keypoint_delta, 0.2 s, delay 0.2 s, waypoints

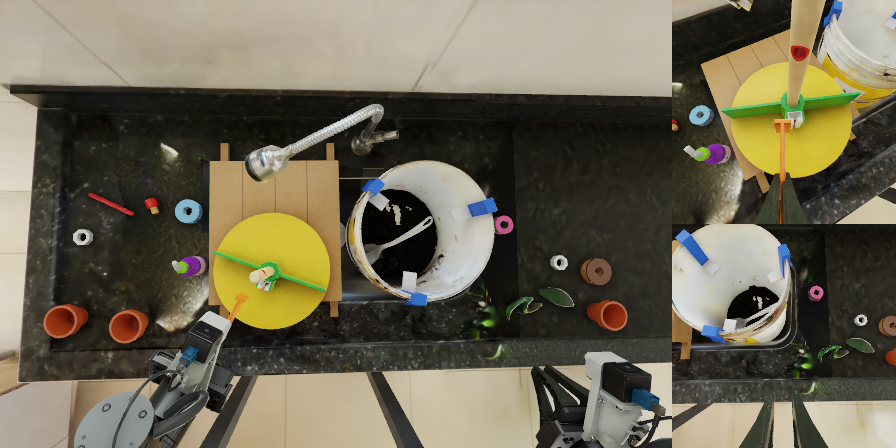R 314 431 -169, 1 82 57, 100 -1 0, 16. L -131 485 -114, 31 72 62, 89 0 -45, 3. Camera 692, 6 99 8, 100 -6 0

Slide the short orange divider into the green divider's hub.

R501500500493499500502500501 L538489513482495515488496507
